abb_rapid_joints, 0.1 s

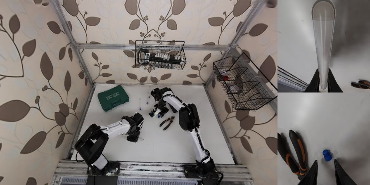R joints 27 145 125 -81 -4 -98, 386 -85 27, -18 -1 -98, 80 58 -15, 31. L joints -40 92 50 -44 12 -116, 188 104 40, -6 -21 -98, 96 -26 0, 14. Camera -98 69 918, 63 3 -78, 2 -100 -1
T_ROB_R: MoveAbsJ [27.2,144.6,125.3,-80.7,-4.0,-98.1], vmax, fine, tool0;
T_ROB_R: g_MoveTo 31.1;
T_ROB_L: MoveAbsJ [-40.5,92.1,50.1,-43.8,11.8,-115.7], vmax, fine, tool0;
T_ROB_L: g_MoveTo 13.9;

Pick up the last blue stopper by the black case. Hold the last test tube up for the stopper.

T_ROB_R: MoveAbsJ [30.3,134.9,113.8,-70.8,4.5,-103.9], vmax, fine, tool0;
T_ROB_R: g_MoveTo 32.5;
T_ROB_L: g_MoveTo 0.0;
